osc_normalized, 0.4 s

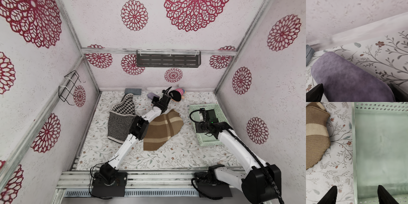R 286 -273 150, 53 -7 -85, 5 -99 11, 58. L 631 -3 30, 88 18 -45, 1 -94 -35, 93. Camera -131 63 902, 64 -1 -77, 0 -100 2

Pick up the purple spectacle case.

[0.000, 0.000, 0.000, 0.000, 0.000, 0.000, -0.28, -0.044, 0.060, -0.064, -0.311, -0.103, 0.277, -1.00]
